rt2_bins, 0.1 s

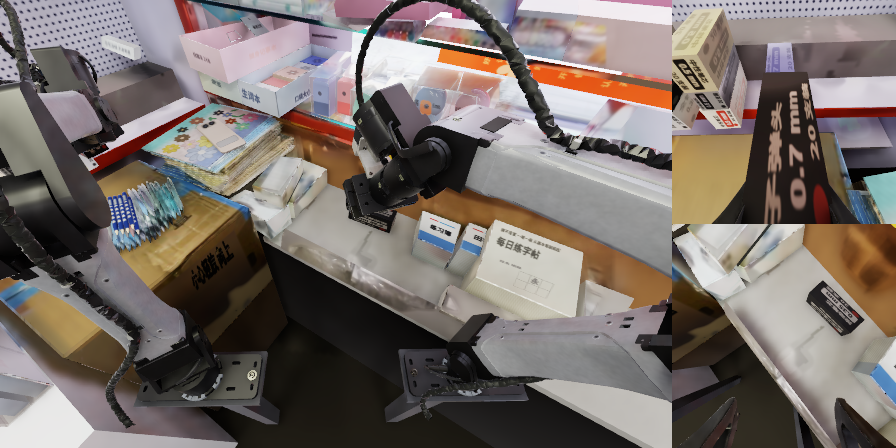R 255 -65 269, 52 21 -83, 34 -94 -2, 69. L 411 530 308, 48 74 -47, 84 -55 -1, 41. Camera -104 5 624, 65 -2 -76, -2 -100 1

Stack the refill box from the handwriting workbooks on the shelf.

0 128 128 128 128 128 128 64 128 128 128 128 128 129 183
